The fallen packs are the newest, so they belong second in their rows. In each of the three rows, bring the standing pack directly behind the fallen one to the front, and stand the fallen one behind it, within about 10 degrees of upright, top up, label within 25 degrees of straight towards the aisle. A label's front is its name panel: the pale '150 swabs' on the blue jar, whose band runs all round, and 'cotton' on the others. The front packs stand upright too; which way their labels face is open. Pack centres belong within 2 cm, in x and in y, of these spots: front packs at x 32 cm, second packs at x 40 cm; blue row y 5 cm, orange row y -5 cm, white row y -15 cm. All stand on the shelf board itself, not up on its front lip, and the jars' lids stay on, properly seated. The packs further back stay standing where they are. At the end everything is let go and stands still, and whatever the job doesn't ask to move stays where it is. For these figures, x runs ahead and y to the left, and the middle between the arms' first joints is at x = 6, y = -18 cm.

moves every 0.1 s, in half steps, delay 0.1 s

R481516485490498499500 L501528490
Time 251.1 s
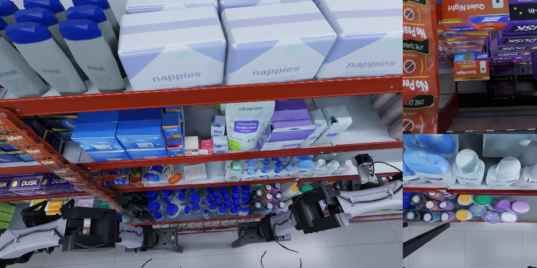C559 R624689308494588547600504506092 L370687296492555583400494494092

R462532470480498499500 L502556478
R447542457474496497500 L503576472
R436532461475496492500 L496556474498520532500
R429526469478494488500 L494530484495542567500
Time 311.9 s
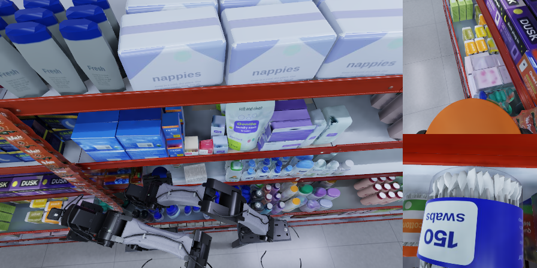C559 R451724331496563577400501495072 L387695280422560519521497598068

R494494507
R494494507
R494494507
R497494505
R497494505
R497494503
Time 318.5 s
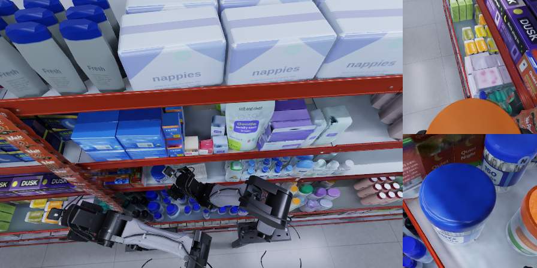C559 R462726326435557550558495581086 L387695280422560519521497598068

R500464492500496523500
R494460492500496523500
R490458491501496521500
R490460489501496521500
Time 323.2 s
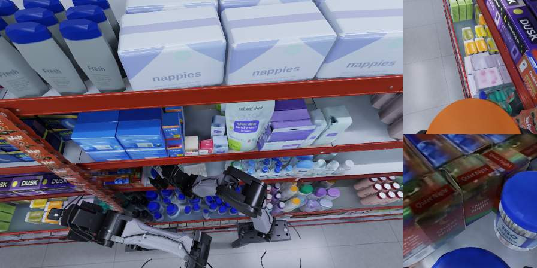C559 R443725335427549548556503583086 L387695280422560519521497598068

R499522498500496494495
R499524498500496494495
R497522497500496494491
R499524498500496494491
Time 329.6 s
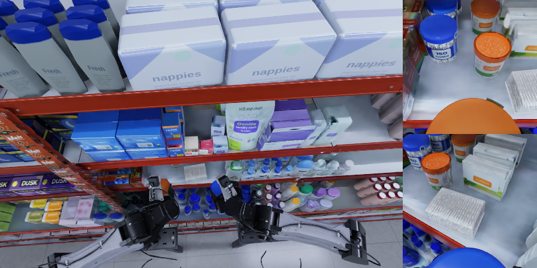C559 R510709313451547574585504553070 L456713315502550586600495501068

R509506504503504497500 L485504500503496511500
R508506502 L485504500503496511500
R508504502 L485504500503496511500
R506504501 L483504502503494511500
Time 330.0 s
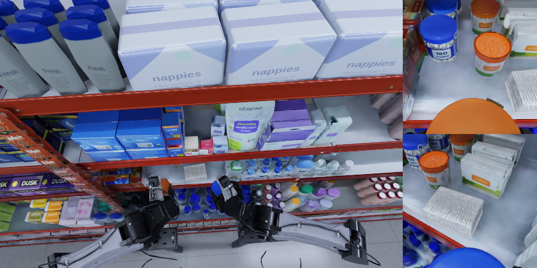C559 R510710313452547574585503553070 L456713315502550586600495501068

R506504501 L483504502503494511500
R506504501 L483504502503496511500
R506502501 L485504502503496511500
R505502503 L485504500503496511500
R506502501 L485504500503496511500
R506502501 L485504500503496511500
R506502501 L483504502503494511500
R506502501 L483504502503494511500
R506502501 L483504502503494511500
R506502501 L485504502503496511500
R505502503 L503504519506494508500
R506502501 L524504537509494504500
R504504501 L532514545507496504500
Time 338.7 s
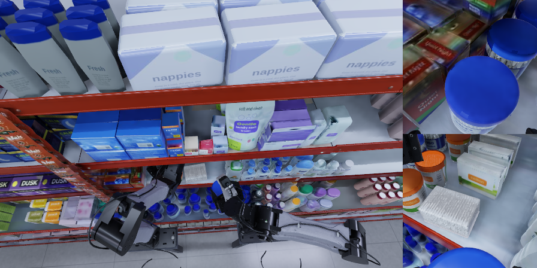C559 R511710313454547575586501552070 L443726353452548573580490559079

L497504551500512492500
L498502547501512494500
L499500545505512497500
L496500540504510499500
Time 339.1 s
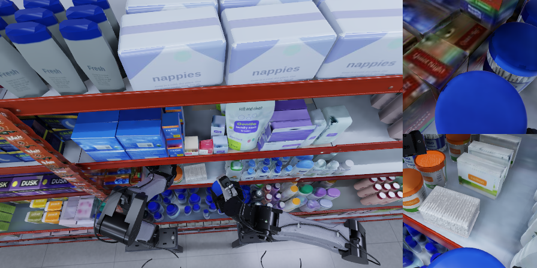C559 R511710313454547575586501552070 L439728359453551572580489559079

L492504537502508500500
L497502526502508500500
L506498518502508500500
L511496513502508499500
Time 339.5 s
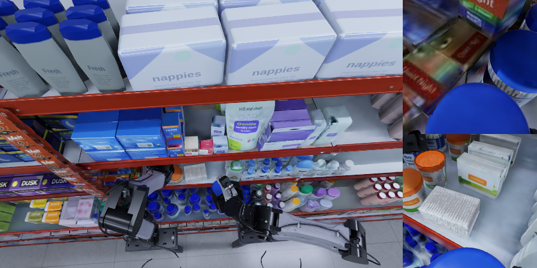C559 R511710313454547575586501552070 L437729362453551572580490559079

L511496513502508499500
L511496513502508499495
L510496511502508499495
L510496511502508500491
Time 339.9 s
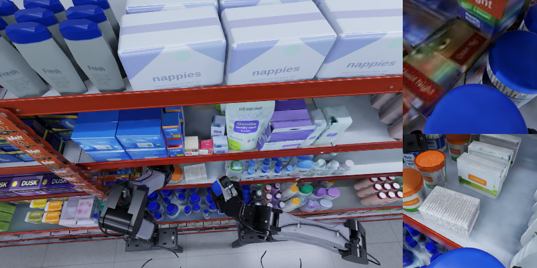C559 R511710313454547575586501552070 L437729362454551572580489559075

L510496509502506500491
L508498508502506500491
L508498508502506500491
L508498508502506500495
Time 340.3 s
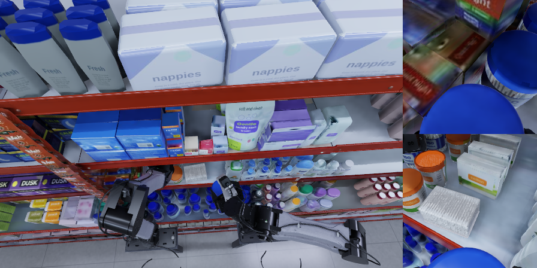C559 R511710313454547575586501552070 L438729362454551572580489559071

L508498508502506500495
L509490490505504505495
L512482470506502510506
L513474439507502514500
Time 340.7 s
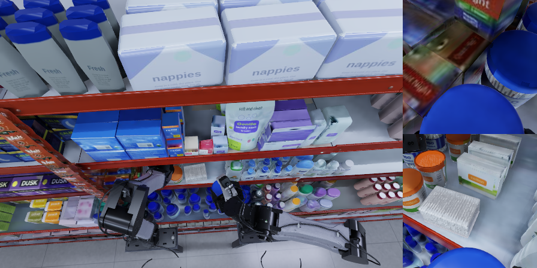C559 R511710313454547575586501552070 L438729362454551573580490558071

L514468415508504518500
L505468433509500515500
L497474431506500516500
L496484420503502519500
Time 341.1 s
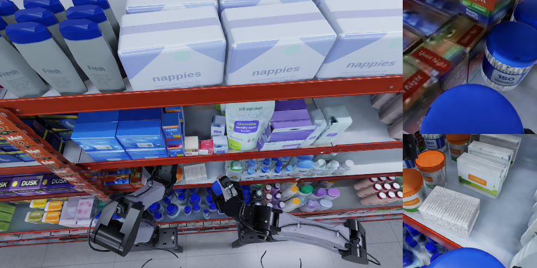C559 R511710313454547575586501552070 L441726353454547576583492555071

L498490413501506521500
L497492415499508518500
L497498417496510515500
L496504420491508512500
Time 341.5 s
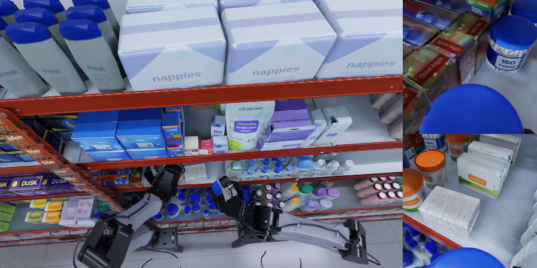C559 R511710313454547575586501552070 L443723341458543580588497548071

L494506428488506507500
L489506437484500504500
L487506439485500502500
L486502443485498500500
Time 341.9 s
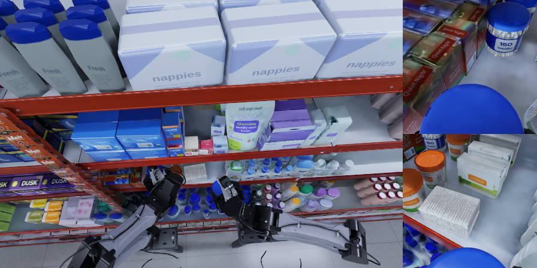C559 R511710313454547575586501552070 L444724332461547579590501543071

L487490445488500497500
L487486447491500496500
L485488445489500495500
L482494442487500495500
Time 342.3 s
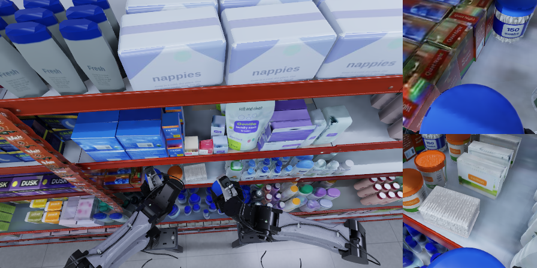C559 R511710313454547575586501552070 L443722325463551578591501542071

L479496439486498497500
L469496436487492495500
L461496436487484493500
L447492435488472491500
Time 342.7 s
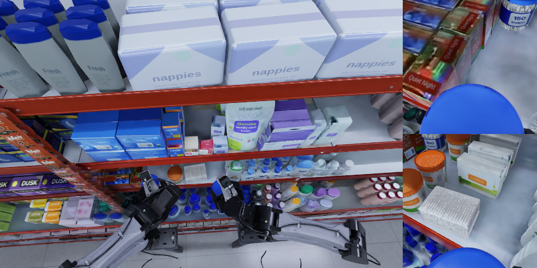C559 R511710313454547575586501552070 L441720318464557574590500544071

L441488433490464491500
L435482432489456493500
L432480429491450494500
R470496496495500503500 L433476431490452498500
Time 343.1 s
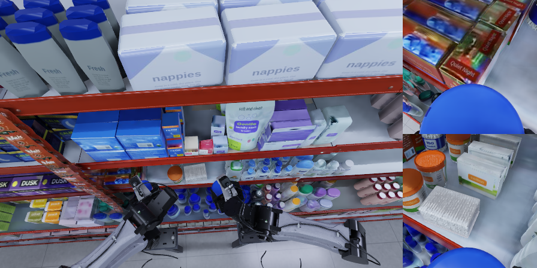C559 R511710313454547575586501552070 L435717311457561567582496556071

R440494493488498507500 L433476433491454502500
R435490496487498509500 L443480442493462504500
R422474499490502516500 L447476449493464504500
R410466497491502518500 L446472451495464505500
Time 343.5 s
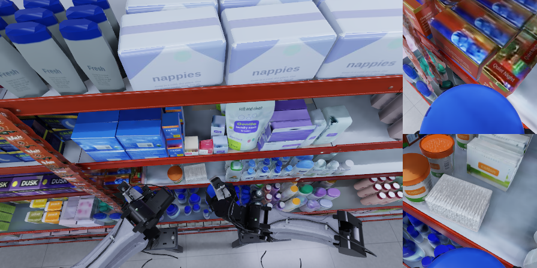C559 R505715312455553572585500553070 L428713304446564554568495573071

R416464497494500517500 L453472459495470505500
R417470501496504515500 L454470461494476507500
R418472504500506516500 L450468460492476508500
R418470504500506515500 L454470463492480508500
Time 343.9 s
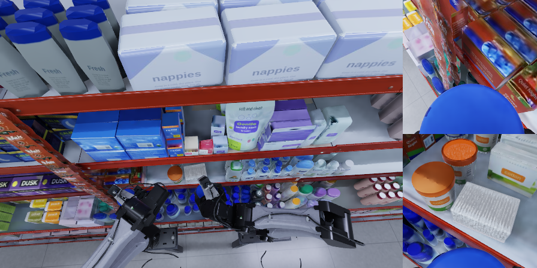C559 R492714311453555569584503555070 L422709301438564544553493584071

R416470507504508516500 L455468459492482508500
R413468511506510516500 L458466456492484508500
R418472512507510514500 L461466459492484508500
R416472514509512515500 L463468458492484506500
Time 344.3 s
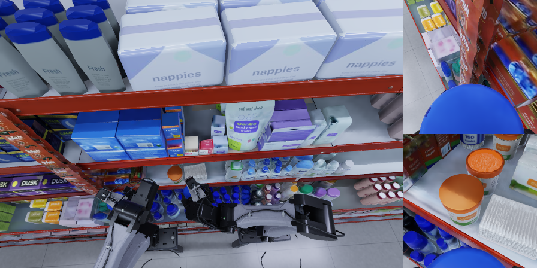C559 R479714310452553569584505555070 L415703296431564535540494591071

R413472517509512515500 L464470456493484504500
R417476516509512515500 L471472460495486503500
R418480522509512513500 L478478472498492500500
R416484528510512511500 L486486484497496495500
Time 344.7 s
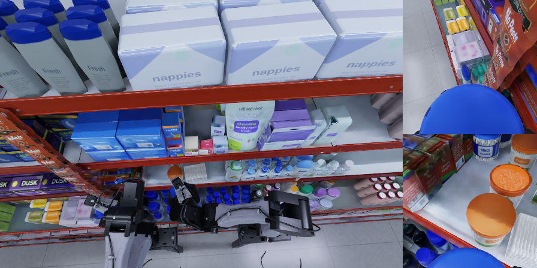C559 R467713312451549572585507552070 L410700290427564523529498596071

R423486528510510509500 L489490487500496494500
R424492538511510507500 L492496500502502490500
R427496550511510505500 L494502509505506489500
R435498551510508501500 L495502513507506489500
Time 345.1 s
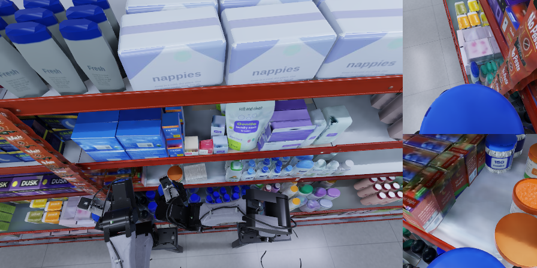C559 R455713314451546574586508551070 L408700287429568517522499598071

R442502564509508498500 L491502518506512491500
R448506575507506496500 L488502522508512494500
R451510572507504496500 L485500519507510496500
R455518577504502493500 L481498524509514498500
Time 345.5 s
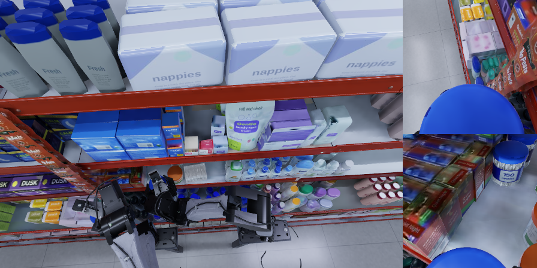C559 R445715323454543578588507548070 L405700286433573516519496598071

R457524578502498490500 L476498523508514500500
R460520574500496492500 L474496520508514502500
R471522581500498492500 L470494521507518506500
R478524585500500492500 L466494520506518508500
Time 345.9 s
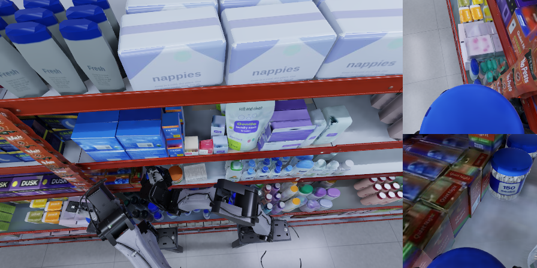C559 R441718334457544579589503546070 L402699286433573517519494598071

R481524584500500494500 L464494518506518510500
R487520561 L457486514504520516500
R489512534 L454480511505520520500
R486506513 L458478512505518520500
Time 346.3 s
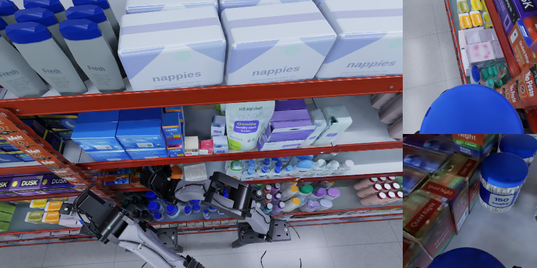C559 R440721343460545580590501544070 L396698283431570518519494598071

R485504511 L464482511504516517500
R485504511 L471486509502514515500
R485504511 L475490502501508513500
R487504511 L479492501501508513500
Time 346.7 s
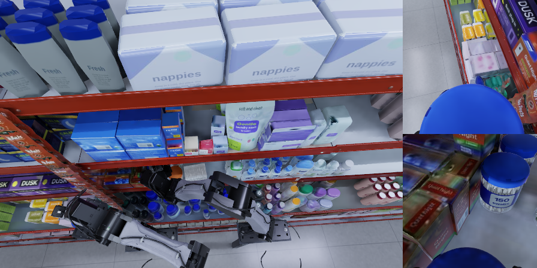C559 R440721343460545580589501545070 L392696281428567518520496598071

R487504511 L481492503501506511500
R487504511 L481494501503506511500
R487504511 L481494501503504511500
R487504511 L480494499503504511500
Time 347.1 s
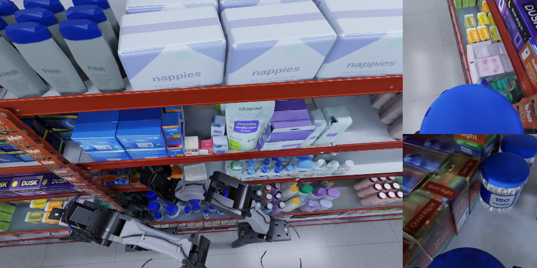C559 R440721343459545580589501545070 L390696279427566515518497598071

R491504510 L484492506503506511500
R496506509 L487492511504508509500
R500504506 L488494515504508509500
R500502506 L490494516504508509500
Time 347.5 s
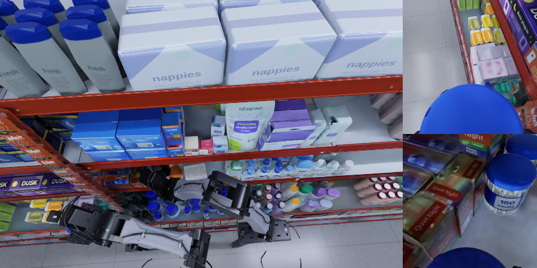C559 R438721344458545579589501546070 L390696278426565515518498598071

R501500504 L490494514504506509500
R501500504 L490496514504506507500
R500500506 L491496512504506507500
R500500506 L491496512504506507500
R501500504 L490496514504506507500
R501502504 L490496514504506507500
R501502504 L490494514504506509500
R503502505 L490494514504506509500
R501502504 L491494512504506509500
R503502505 L491494512504506507500
R503502505 L491496512504506507500
R501502504 L490494514504506509500
R503502505 L490494514504506509500
R501502504 L490494514504506509500
R501502504 L491496512504506507500
R503502505 L491496512504506507500
R501502504 L493494511504506507500
R503502505 L493492513504506507500
